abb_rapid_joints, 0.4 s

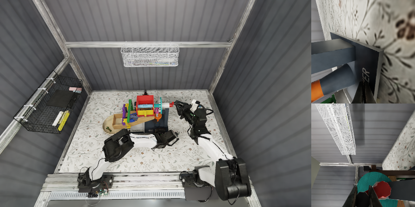R joints 5 69 35 35 -24 90, 379 -190 277, 86 52 0, 0 0 -100, 17. L joints -64 131 83 -15 -45 37, 323 -91 19, 79 0 -61, -61 -1 -79, 0. Camera -119 -55 894, 63 0 -78, -1 -100 -1
T_ROB_R: MoveAbsJ [5.1,68.6,34.5,35.0,-24.3,89.7], vmax, fine, tool0;
T_ROB_R: g_MoveTo 16.5;
T_ROB_L: MoveAbsJ [-64.0,130.6,83.5,-14.6,-45.2,37.2], vmax, fine, tool0;
T_ROB_L: g_MoveTo 0.0;

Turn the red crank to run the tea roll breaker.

T_ROB_R: MoveAbsJ [5.1,66.8,31.7,35.4,-24.6,89.8], vmax, fine, tool0;
T_ROB_R: g_MoveTo 0.6;
T_ROB_L: MoveAbsJ [-63.8,131.0,83.3,-15.5,-43.5,37.1], vmax, fine, tool0;
